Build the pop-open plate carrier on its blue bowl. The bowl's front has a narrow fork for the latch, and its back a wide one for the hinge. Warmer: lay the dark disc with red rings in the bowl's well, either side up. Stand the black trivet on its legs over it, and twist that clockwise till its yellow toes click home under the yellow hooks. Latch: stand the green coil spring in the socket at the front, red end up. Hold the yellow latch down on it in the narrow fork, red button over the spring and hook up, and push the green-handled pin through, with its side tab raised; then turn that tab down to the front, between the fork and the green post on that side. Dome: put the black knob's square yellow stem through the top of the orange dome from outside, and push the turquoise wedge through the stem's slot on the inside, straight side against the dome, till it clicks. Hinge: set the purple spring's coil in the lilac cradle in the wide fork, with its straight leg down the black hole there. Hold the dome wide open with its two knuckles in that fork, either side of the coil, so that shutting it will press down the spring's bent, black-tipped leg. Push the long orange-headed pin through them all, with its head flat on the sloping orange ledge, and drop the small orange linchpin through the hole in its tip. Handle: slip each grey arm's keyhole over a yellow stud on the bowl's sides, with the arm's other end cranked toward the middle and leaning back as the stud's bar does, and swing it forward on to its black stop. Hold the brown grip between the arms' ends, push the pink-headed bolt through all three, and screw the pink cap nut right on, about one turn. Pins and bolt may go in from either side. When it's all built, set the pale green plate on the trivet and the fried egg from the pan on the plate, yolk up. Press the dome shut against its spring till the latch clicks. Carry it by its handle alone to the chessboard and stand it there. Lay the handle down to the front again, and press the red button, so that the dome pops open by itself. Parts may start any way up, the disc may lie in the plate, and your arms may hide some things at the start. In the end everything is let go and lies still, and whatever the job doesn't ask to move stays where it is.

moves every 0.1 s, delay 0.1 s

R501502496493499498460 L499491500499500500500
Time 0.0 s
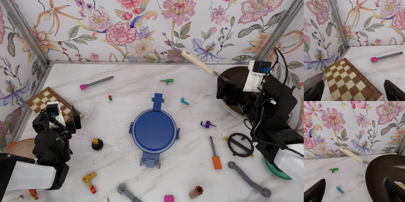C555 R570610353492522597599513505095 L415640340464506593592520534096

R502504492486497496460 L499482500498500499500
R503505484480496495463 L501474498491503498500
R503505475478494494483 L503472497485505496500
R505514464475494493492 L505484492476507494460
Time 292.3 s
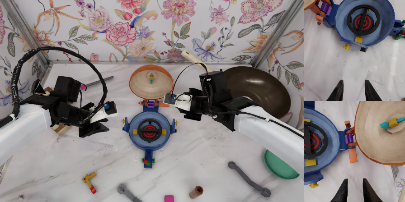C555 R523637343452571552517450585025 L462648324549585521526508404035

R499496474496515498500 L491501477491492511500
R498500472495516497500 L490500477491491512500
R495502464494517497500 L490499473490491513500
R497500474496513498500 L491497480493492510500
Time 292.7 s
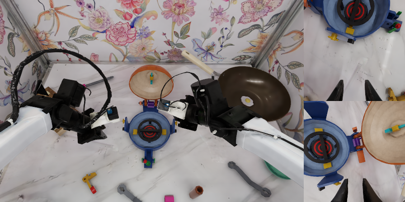C555 R520634334456572554524451584025 L461649318540590516530503405035

R500501476496515498500 L490497481493492511500
R499504475496517497500 L490498480492491512500
R493505466496517497500 L491499476491491514500
R497504474497514497500 L492498481493492510500
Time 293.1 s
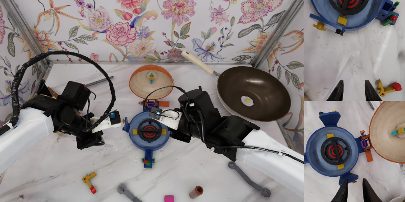C555 R514633324460573555530454583025 L460649313530595510534500406035

R500505477498516497500 L490499481493491511500
R499506477498518497500 L490500480493491512500
R492506469498518497500 L490500478492491514500
R496504479499515498500 L491499482494493511500
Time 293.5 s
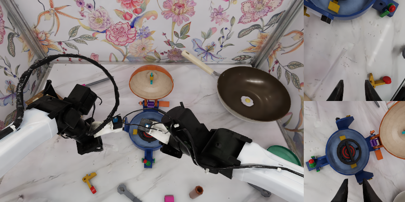C555 R509634313465576555536456583025 L459650307520598504540496408035

R497505483500517498500 L490501483493491511500
R494507484500519498500 L489504482492491513500
R487510476500519497500 L489506480491490515500
R491507484500516498500 L491505485492492512500
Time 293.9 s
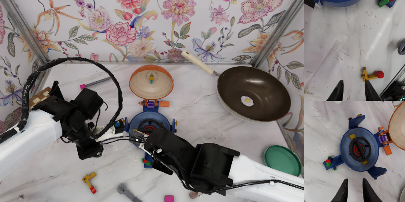C555 R503637301471578555543459580025 L458651302509600498545495411035

R495512488501518498500 L489507485492492513500
R495517489501520498500 L489509485491491514500
R489524484501521497500 L489511483490491515500
R490532488501520497500 L489512483489491516500
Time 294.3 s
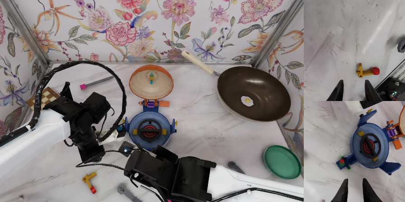C555 R500641295478580556551461577025 L457653299500600492550493414035

R497532498502519498500 L488512485491491515500
R502528505503517499500 L488510487492492514500
R502523508504515499500 L489508489493493513500
R501519507504512499500 L490506490494494511500
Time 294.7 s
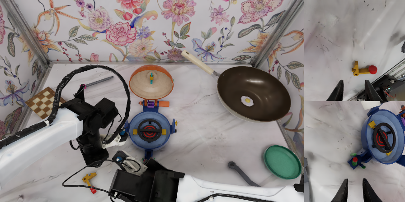C555 R497651291487583555560462571025 L456657296491598484556492418035

R502517510505509499500 L490507490495495509500
R502513511505506499500 L491507491496496508500
R503511513505505499500 L490508491496497507500
R504512513505504497500 L490510491496498507500
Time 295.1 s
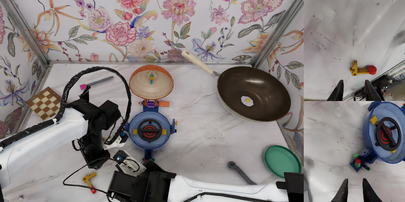C555 R496656292489583555564463567025 L456659295487597480559492420035

R505514513505504497500 L490511490496498507500
R506514513505504496500 L490511490496498507500
R506514513505504496500 L490511491496498507500
R506511512505504496500 L491510492496498506500
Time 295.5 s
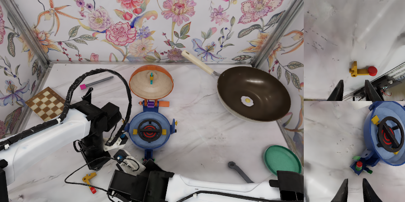C555 R495658293489582556565464566025 L455661294485597479560492421035

R507508511505503496500 L491507492497498506500
R507506510505503496500 L492506492497499505500
R508505509504503496500 L491504492497499505500
R508505509504503495500 L492504492497499505500
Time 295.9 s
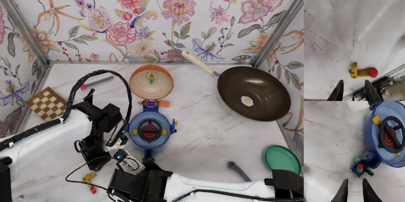C555 R495659294489582556566464566025 L455662294484596478561492421035

R508505508504503495500 L492504492497499505500
R507505507504502496500 L491504492497499505500
R505503505503502497500 L492503493498499505500
R503500503 L494502495498499503500
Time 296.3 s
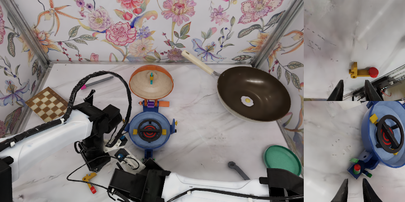C555 R497661296493581558566460564025 L454663293482596477562492422035

R501500502 L497500497
L498500497
L498499498
L499499498
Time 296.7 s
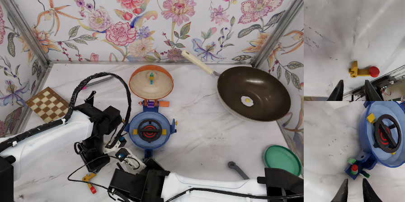C555 R497661296494580559566459563025 L453663292481595476562493422035

hold
hold
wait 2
R496500501497501503500 L501506504503500499500
R492501503495503505500 L502511508505499498500
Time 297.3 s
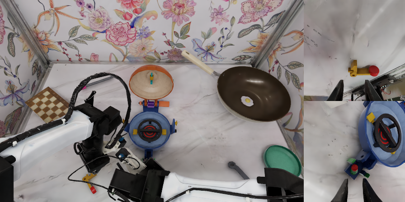C555 R497661296494580559566459562025 L453663292480595475562492422035

R491503505496502505500 L502515507505500498500
R490504506498500504500 L503515508505500497500
R492506504499499503500 L502514506504500498500
R492507504499498503500 L501514505503500498500
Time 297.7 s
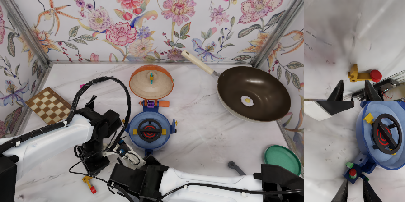C555 R497662299495581558569461561025 L452667291480595476562493422035

R493507503499498503500 L501513504503500499500
R494508503499497502500 L500513504
R495507501499497501500 L501509505
R497509500498497500500 L501508505502500499500
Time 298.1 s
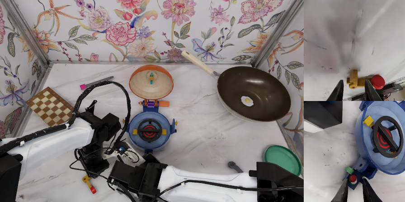C555 R495663301494580559570462560025 L451671290480595476562493422035

R498510499498497500500 L501507504
R499510500498498500500 L500508503
R499510500 L499508502
R500510499498498500500 L500507503501500499500
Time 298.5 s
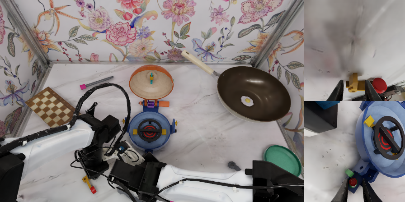C555 R495664302494581559570461560025 L451672289480595475562493422035

R500510498498498500500 L500506504
R501509498498498499500 L500504504
R501509497498497499500 L500503503501500499500
R501507497498497499500 L500503503
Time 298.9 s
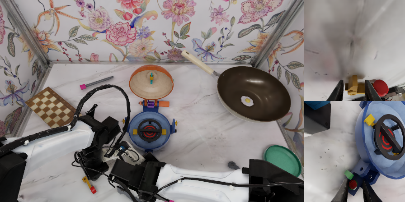C555 R496665302495581559570461559025 L450673288480595475562493422035

R500506497498497500500 L501502504
R499505497498498500500 L501502504
R499505497498498500500 L501502505
R499505497498498500500 L501502505
R499505497 L501502504
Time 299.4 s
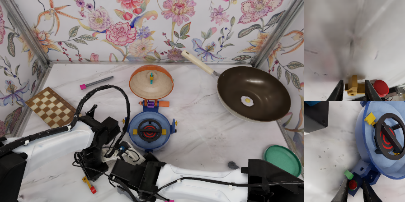C555 R496666302495581558570461560025 L450673288480595475563493422035

R499504498 L501501503
R499502499
hold
hold
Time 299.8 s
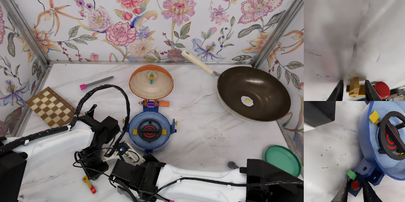C555 R496667302494582557569462561025 L450674289481595476563493422035

hold
hold
R501500500500500500475 L500500500500500500465
R501500500500500500475 L500500500500500500465
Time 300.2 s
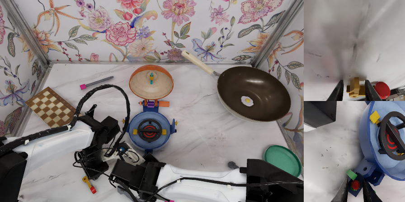C555 R496667302494582557569462562018 L450674289481595476562493422025

R500500500500500500489 L500500500500500500485
R500500500500500500489 L500500500500500500488
R500500500500500500489 L500500500500500500488
L500500500500500500488
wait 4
R499499498
R498498497
R498497497
R498496498
R499495499502502502490
R499495499503504505490
R500494499506509509490 L498490500
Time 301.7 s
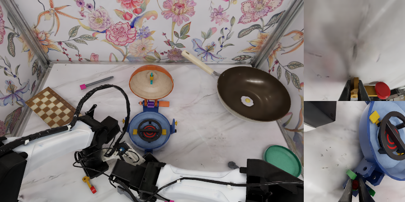C555 R496667302494582557569462561012 L450674289481595476562493422012

R501492500509513513490 L497480500501500498490
R501491500511516516490 L497467501506502492490
R502490500512517518490 L500456504511504486490
R502490500512518518490 L503453507514506481490
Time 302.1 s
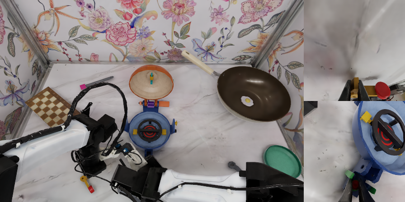C555 R497667302493576564578464551012 L449669290483596479562493422012

R502490500512518518490 L506458507513507479490
R503490500512518519490 L510465509512508479490
R503491500513518519490 L514467511513508478490
R503492500513519518490 L518469515514509477490
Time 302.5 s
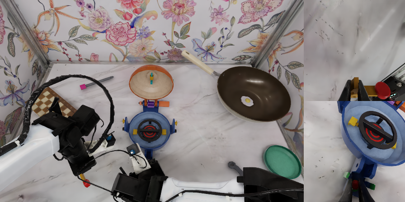C555 R498666301493568573590473534012 L449658292501600493558494419012

R503492500513519518490 L520470519516509476490
R504494500513519517490 L523472522517509475490
R504495500514518517490 L525473525519509474490
R503495500513517516490 L526475527520509474490
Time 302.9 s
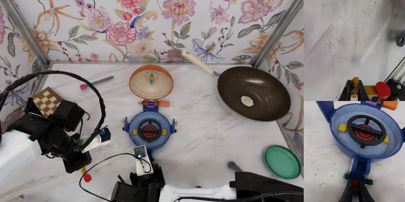C555 R499665301496559581598485516012 L451651296520598504552493415012

R503495500512515514490 L527478527520509474490
R503494500510511511490 L527483526520510474490
R502492500508509508490 L528485527520510473490
R501491500507506505490 L528486528522510473490
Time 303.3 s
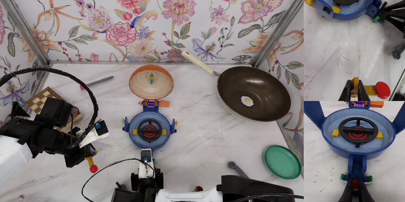C555 R500666301499552585600497503012 L456648302541590516547494412012

R501491501506504502490 L528485529523510473490
R500491501505502501490 L527487528524510473490
R500491501505502500490 L526487528525509473490
R499491501505502499490 L524490526524509473490
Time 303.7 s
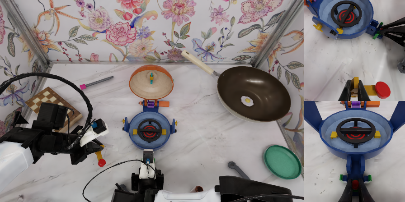C555 R500666300500551586600501500012 L461650307560576525542497409012

R499492501504501499490 L523491525524509474490
R500494501503501499490 L520492524523509476490
R501497501 L518491521523508478490
R500498500 L515489519522508480490
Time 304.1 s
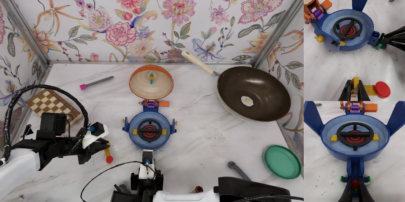C555 R500664301502547588600500498012 L465655312576557531537501407012

L513489516521507481490
L511489515520506483490
L510490512519506484490
L509489510518506486490
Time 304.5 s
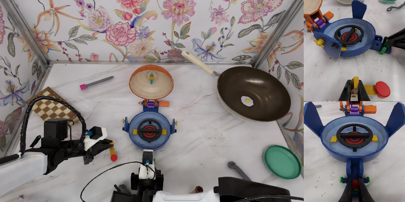C555 R500664301502547588600500498012 L467660314583544534535505407012

L507488510517505487490
L506488508516505489490
L505489507515505490490
L505489505514505491490
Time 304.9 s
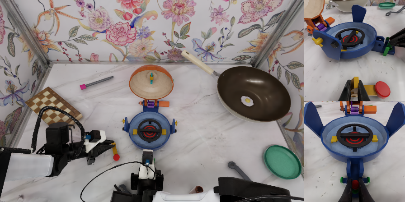C555 R500664301502547588600500498012 L467662315587535535534508407012

L505489504512504493490
L504490503510504495490
L504488503509503496490
L504491502508503496490
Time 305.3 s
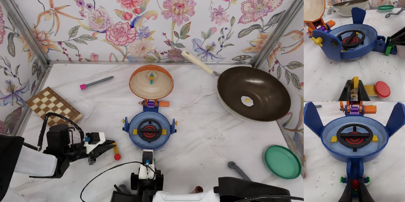C555 R500664301502547588600500498012 L468664316588530536534512407012

L503494501507503497490
L503494500506503497490
L503492500505503497490
L503492500504502498490
